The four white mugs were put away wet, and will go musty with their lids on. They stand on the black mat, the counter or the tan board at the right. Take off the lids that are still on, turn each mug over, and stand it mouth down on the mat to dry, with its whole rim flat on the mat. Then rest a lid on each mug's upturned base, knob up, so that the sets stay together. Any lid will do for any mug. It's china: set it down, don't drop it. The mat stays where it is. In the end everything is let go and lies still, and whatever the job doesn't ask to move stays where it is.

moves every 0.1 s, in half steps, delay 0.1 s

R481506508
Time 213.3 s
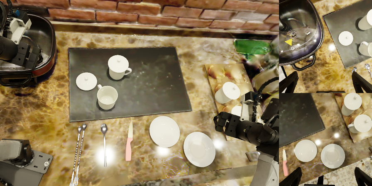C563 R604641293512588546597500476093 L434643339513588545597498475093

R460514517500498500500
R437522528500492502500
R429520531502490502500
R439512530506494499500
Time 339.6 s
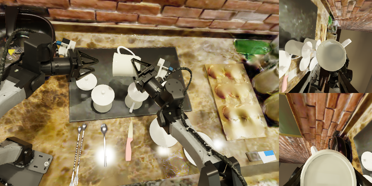C563 R520649347434506575517598507079 L488650341588532534529405515047

R484490520537474455490 L467598492518528546500
R487494522537474455490 L467598492518526546500
R489502524534474453490 L466598488518526546500
R487506526532474454490 L465598490518526546500
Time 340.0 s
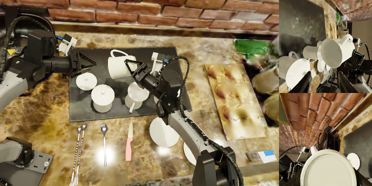C563 R517656351428517568539590518079 L485657343585543530547412494047

R487506526532474454490 L461598493520524548500
R489508526532474454490 L461598495520522548500
R489510526530474454490 L461598493520522548500
R489512526530474454490 L459596495518522548500
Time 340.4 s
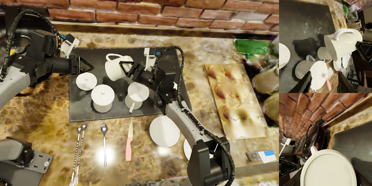C563 R515664355427531561557576531079 L481665345580553529560425472047

R487512526530474454490 L457596497518522548500
R487514526528474454490 L457594497518520548500
R490516530528476452490 L459594495520520548500
R487518528528476452490 L459594493520520548500
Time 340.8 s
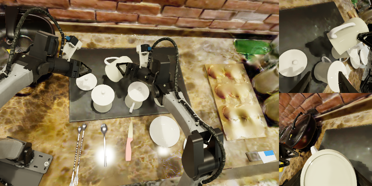C563 R514671360429544556570557543079 L478673348572561532568444453047

R483520526526476452490 L459600491518520550500
R483522526524476453490 L460608489517522550500
R485524528524476453490 L462610489517522550500
R487524528524476453490 L465610490517522550500
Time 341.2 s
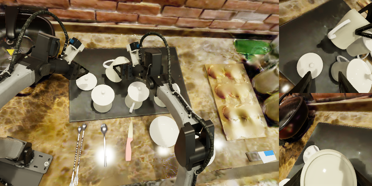C563 R512679364436557552576534556079 L474679352563567538572468438047

R489526528524476453490 L466608490518522548500
R491530525521480461490 L479612493512518543500
R493530521519484471490 L489610493505512536500
R494524519516488480490 L495604493500508528500
